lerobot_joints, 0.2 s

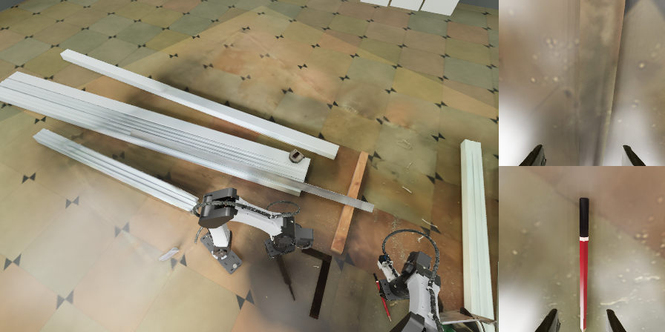R joints 8 105 74 -59 0 -43, 326 -256 51, 0 -1 -100, 78 -63 0, 38. L joints -48 86 52 -58 0 -112, 153 126 47, -3 2 -100, 89 -45 -4, 60. Camera -164 -40 1095, 41 42 -81, 72 -70 0
{"right_j1.pos": 7.8, "right_j2.pos": 104.9, "right_j3.pos": 74.0, "right_j4.pos": -59.1, "right_j5.pos": 0.3, "right_j6.pos": -43.4, "right_grip.pos": 41, "left_j1.pos": -48.4, "left_j2.pos": 86.3, "left_j3.pos": 52.2, "left_j4.pos": -57.8, "left_j5.pos": 0.3, "left_j6.pos": -111.8, "left_grip.pos": 64}

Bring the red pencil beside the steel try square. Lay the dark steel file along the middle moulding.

{"right_j1.pos": 7.6, "right_j2.pos": 108.4, "right_j3.pos": 71.0, "right_j4.pos": -53.5, "right_j5.pos": 0.2, "right_j6.pos": -45.1, "right_grip.pos": 40, "left_j1.pos": -48.6, "left_j2.pos": 90.2, "left_j3.pos": 49.2, "left_j4.pos": -49.6, "left_j5.pos": 0.1, "left_j6.pos": -111.0, "left_grip.pos": 63}
